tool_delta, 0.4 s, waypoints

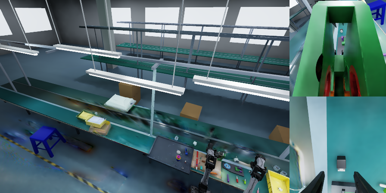R 1355 1690 933, 8 100 0, -34 3 -94, 55. L 970 1587 1043, 90 40 -18, -32 32 -89, 27. Camera 1754, 0 54 84, 100 0 0

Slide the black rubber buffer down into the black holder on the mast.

R497502503498501500499 L500502502499502499473
